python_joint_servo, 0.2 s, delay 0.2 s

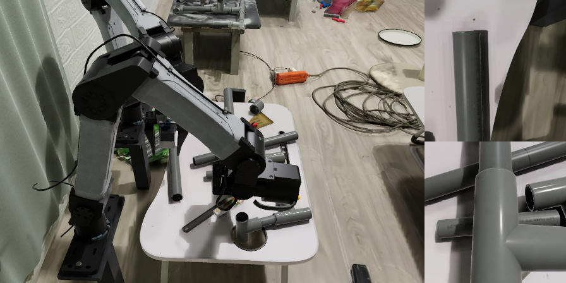R joints -2 106 65 -54 -49 -97, 303 -81 79, -5 75 -66, 100 4 -2, 33. L joints -47 75 47 -49 16 32, 138 -14 94, -4 -35 -94, -99 -14 10, 55. Camera 275 -654 653, -3 77 -64, 100 4 0
right.servo_j([-0.027, 1.857, 1.130, -0.944, -0.848, -1.685])
right.gripper.move(0.033)
left.servo_j([-0.815, 1.306, 0.826, -0.859, 0.275, 0.563])
left.gripper.move(0.055)

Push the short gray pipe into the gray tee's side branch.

right.servo_j([-0.027, 1.857, 1.130, -0.945, -0.848, -1.685])
right.gripper.move(0.000)
left.servo_j([-0.817, 1.310, 0.835, -0.847, 0.169, 0.547])
left.gripper.move(0.056)
